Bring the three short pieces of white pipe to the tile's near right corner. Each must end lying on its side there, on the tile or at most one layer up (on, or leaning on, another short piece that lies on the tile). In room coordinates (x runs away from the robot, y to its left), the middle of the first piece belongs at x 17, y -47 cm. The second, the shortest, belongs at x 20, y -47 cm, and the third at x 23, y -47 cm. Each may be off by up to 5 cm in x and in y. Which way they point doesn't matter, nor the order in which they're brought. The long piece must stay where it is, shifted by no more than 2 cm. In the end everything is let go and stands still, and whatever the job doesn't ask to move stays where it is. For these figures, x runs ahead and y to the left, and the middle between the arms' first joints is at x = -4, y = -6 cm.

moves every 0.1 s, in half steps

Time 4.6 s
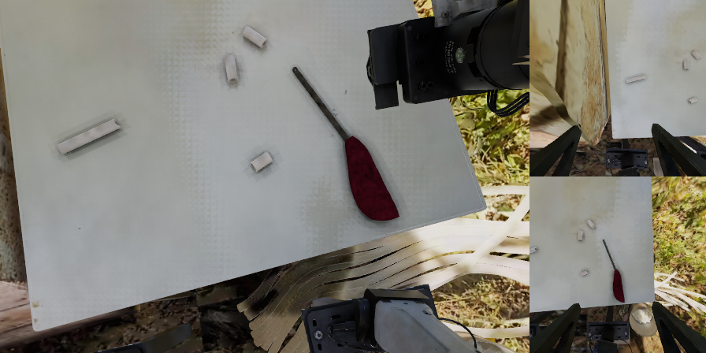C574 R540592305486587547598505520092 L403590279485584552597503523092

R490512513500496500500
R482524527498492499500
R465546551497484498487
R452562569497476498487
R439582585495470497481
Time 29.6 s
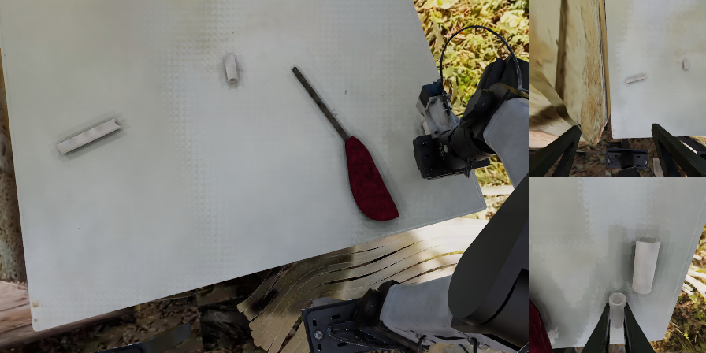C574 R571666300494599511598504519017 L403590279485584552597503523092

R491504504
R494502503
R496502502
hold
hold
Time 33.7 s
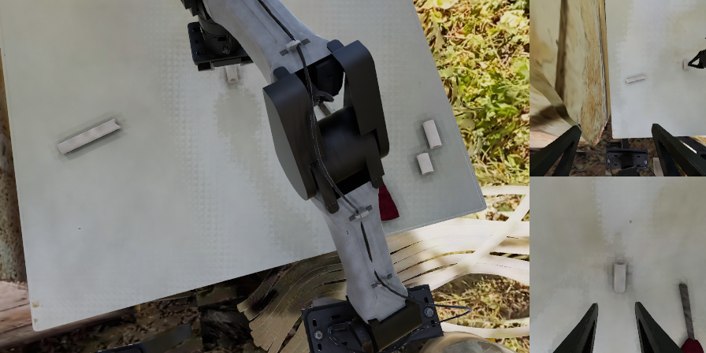C574 R483655344492598516598506517048 L403590279485584552597503523092

R497484517508500498500
R496484514508500498500
R496484514508500498500
R498488511506500497500
R498492508
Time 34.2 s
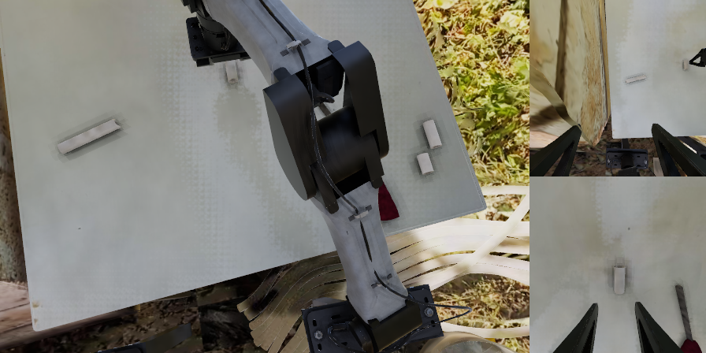C574 R483653346492598519598505517048 L403590279485584552597503523092

R498498503
hold
R501504498
hold
hold
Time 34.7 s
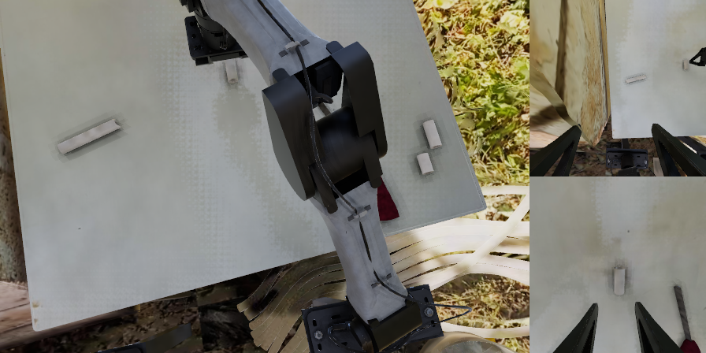C574 R483653346493598520598504517048 L403590279485584552597503523092

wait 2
R503518502
R507536509500502500500
R508552510
R515566502493504496500
R517566498491504495500
R514558499495504497500
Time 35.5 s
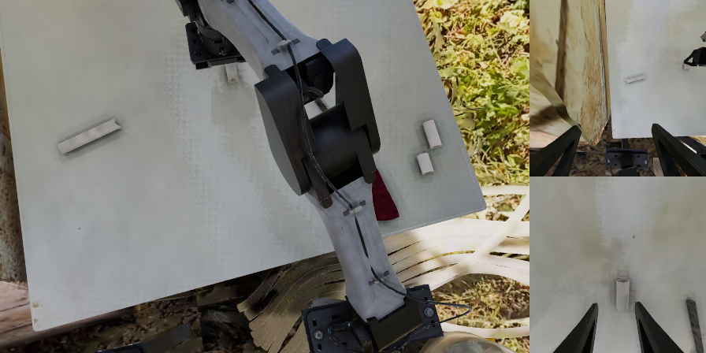C574 R481660349492597521598504517048 L403590279485584552597503523092

R514546499
R515538497
R515534497495502497500
R516534496495502497500
R516528496
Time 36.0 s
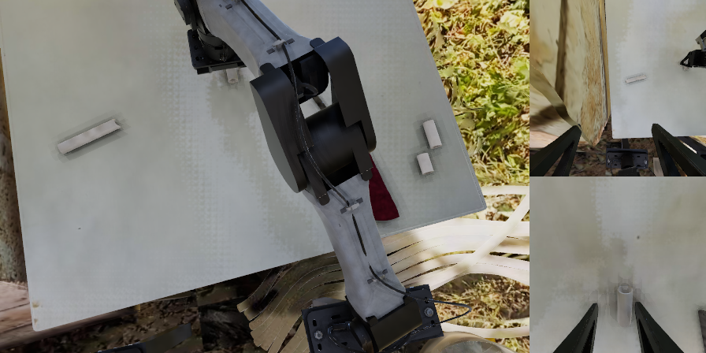C574 R481664349492597521598504517048 L403590279485584552597503523092

R516522496
R516518496
R516518496
R516518496
R516518496
R516516496
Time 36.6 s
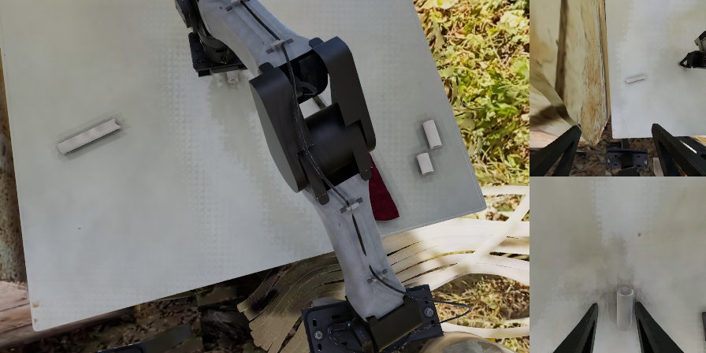C574 R482666349493598520599504517048 L403590279485584552597503523092

R513510498
R509504501
R503500502
hold
hold
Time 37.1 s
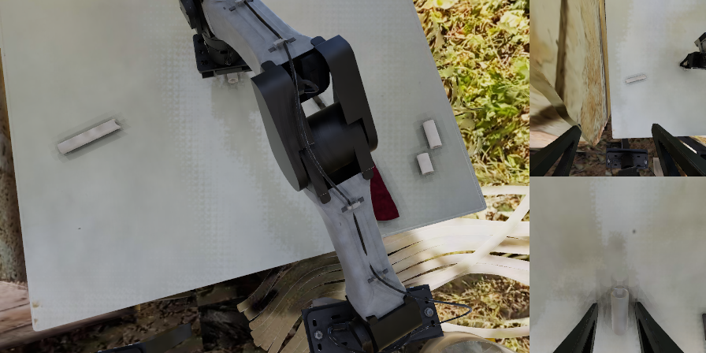C574 R483667349493598519599504516048 L403590279485584552597503523092

R500498500500500500460
R500498500500500500460
R500498500500500500474
R500498500500500500483
R500498500500500500483
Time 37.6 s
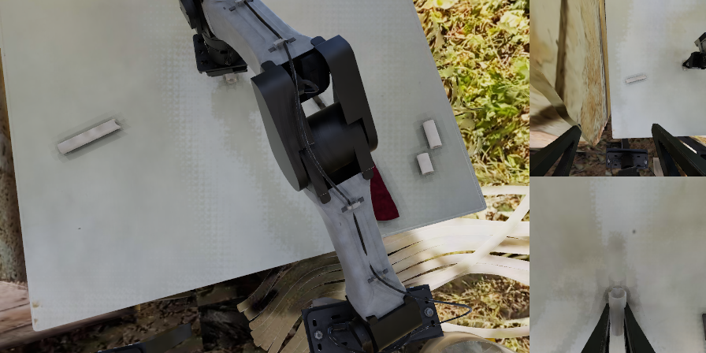C574 R483667349493598519599504516017 L403590279485584552597503523092

R500498500500500500483
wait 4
R500490500
R500482500
R499466502
R497448505
R499420509505498503490
R506400506509498505490
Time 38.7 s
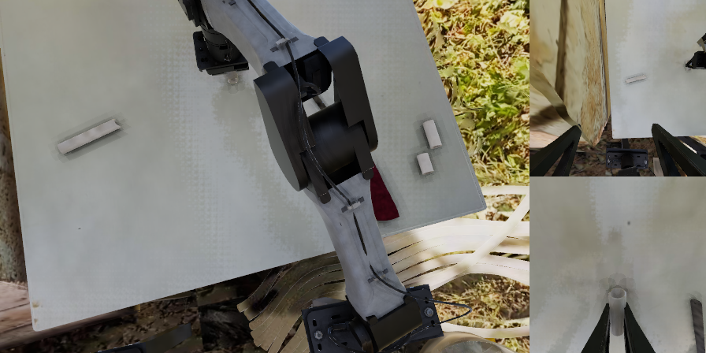C574 R485663346496599515599502515017 L403590279485584552597503523092

R543392486510498506490
R576380466512498507490
R607388445512496507490
R618412437514494508490
R621450425508492507490
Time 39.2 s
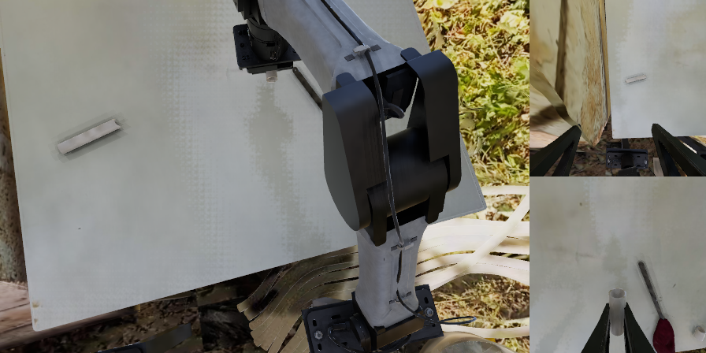C574 R505649337496598518599502513017 L403590279485584552597503523092

R621472416504490505490
R619478417504488505490
R617476420506488506490
R615474424508486507490
R615478424508486507490
